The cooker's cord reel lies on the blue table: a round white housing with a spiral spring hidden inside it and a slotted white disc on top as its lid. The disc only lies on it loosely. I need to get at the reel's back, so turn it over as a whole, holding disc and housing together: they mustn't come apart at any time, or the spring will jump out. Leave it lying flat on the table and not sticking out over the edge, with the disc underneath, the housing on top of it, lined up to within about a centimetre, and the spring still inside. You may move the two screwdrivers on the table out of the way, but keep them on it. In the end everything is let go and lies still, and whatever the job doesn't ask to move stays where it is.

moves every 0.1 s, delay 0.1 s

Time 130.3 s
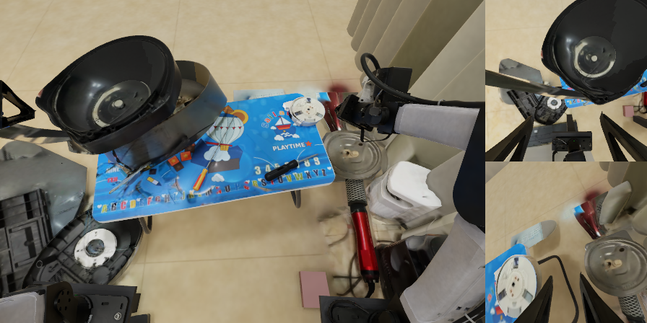C562 R576641368486572568589539477035 L410572313503588547600498497092

R493483488507502530506
R492483488507501530506
R491483488506499530506
R491485487505497530500
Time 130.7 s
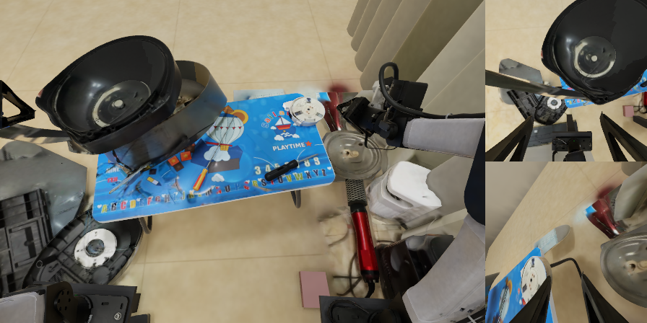C562 R576638368468556577573566482042 L410572313503588547600498497092

R491489486504496530505
R490494485502494531500
R489503483499492531506
R488511482496490531500
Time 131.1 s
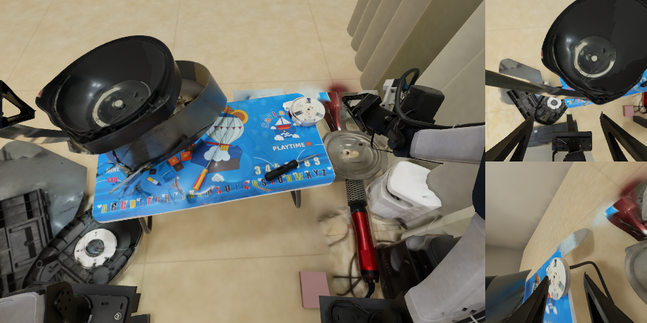C562 R575631368453535581554584495049 L410572313503588547600498497092

R488514481495488530506
R488512481494486530500
R488512481493484529506
R489511482492482528500
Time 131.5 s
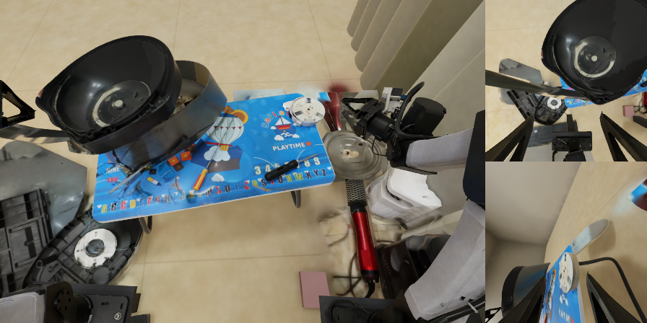C562 R572634366437518576530595503056 L410572313503588547600498497092

R489509485492479525506
R490507487492478523500
R491507488492481518506
R492510489491485513500
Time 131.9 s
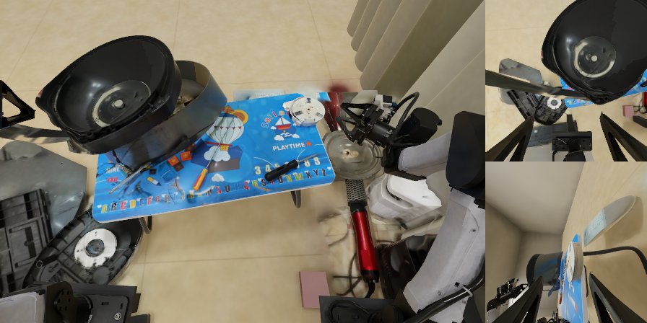C562 R570636364423505564511599506063 L410572313503588547600498497092

R494509491491488510500
R496508494494491507500
R497508495494492506500
R497510495494493505500
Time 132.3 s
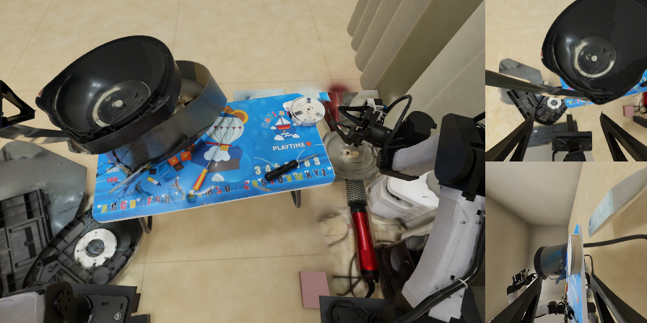C562 R567639362416500554501600502065 L410572313503588547600498497092

R499507496495495504500
R500504496496497503500
R500502497497498502500
R501501498497499502500
